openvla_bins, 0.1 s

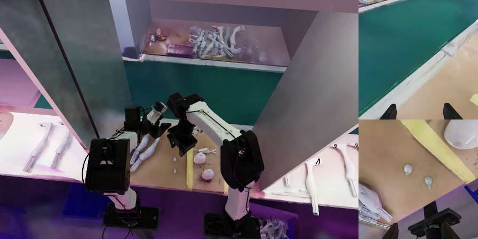R -6 120 864, -21 70 68, 64 63 -45, 49. L -62 9 965, 67 -21 72, 66 62 -43, 52. Camera 902, 3 -57 -82

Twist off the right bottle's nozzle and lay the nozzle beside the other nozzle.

128 128 128 128 128 128 134 128 128 128 128 128 128 139
